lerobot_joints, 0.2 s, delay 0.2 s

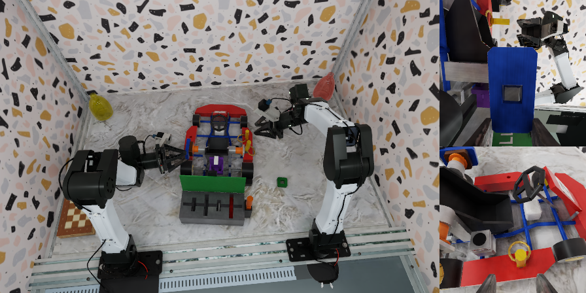R joints 1 112 82 -42 -54 -64, 411 -158 124, 17 81 -56, 97 -24 -5, 38. L joints -3 112 36 57 81 -75, 323 118 114, 9 -99 -4, 5 -4 100, 36. Camera -157 17 910, 54 -3 -84, -8 -100 -2
{"right_j1.pos": 1.1, "right_j2.pos": 111.7, "right_j3.pos": 81.9, "right_j4.pos": -41.7, "right_j5.pos": -54.0, "right_j6.pos": -63.8, "right_grip.pos": 41, "left_j1.pos": -3.0, "left_j2.pos": 111.6, "left_j3.pos": 36.4, "left_j4.pos": 57.3, "left_j5.pos": 80.8, "left_j6.pos": -75.4, "left_grip.pos": 39}

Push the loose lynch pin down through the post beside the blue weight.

{"right_j1.pos": -0.1, "right_j2.pos": 118.1, "right_j3.pos": 86.2, "right_j4.pos": -45.1, "right_j5.pos": -59.5, "right_j6.pos": -72.9, "right_grip.pos": 41, "left_j1.pos": -3.0, "left_j2.pos": 111.7, "left_j3.pos": 36.4, "left_j4.pos": 57.4, "left_j5.pos": 80.7, "left_j6.pos": -75.4, "left_grip.pos": 27}
